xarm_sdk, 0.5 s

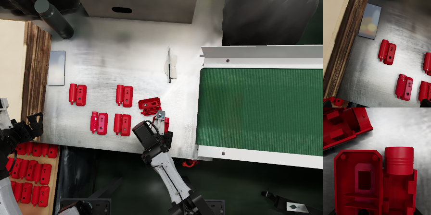R 312 -68 21, 34 -7 -94, -18 -98 1, 71. L 346 347 283, 59 0 -81, 21 -96 16, 94. Camera 286 -92 1083, 12 1 -99, 0 -100 -1
right.set_servo_cartesian([312.4, -67.6, 20.9, 179.3, -20.4, -10.2])
right.set_gripper_position(634)
left.set_servo_cartesian([346.3, 346.9, 282.7, 169.0, -34.4, 18.9])
left.set_gripper_position(847)

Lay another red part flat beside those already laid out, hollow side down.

right.set_servo_cartesian([297.5, -56.6, 78.1, 186.0, -20.7, -16.7])
right.set_gripper_position(534)
left.set_servo_cartesian([401.8, 307.3, 281.9, 146.8, -37.7, 33.7])
